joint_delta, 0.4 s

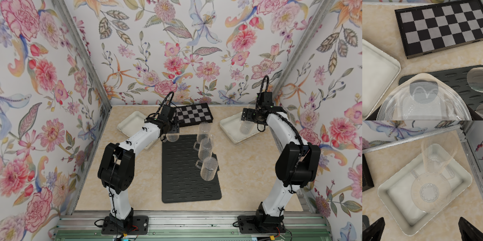R joints -3 107 94 -41 4 11, 489 -341 182, 57 -9 -81, -24 -97 -6, 91. L joints -25 107 85 -30 -7 -20, 455 114 147, 60 -14 -79, -8 -99 11, 73. Camera -121 59 901, 64 -1 -77, -1 -100 0

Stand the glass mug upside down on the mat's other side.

R497513508481530487501 L495526462523476546459
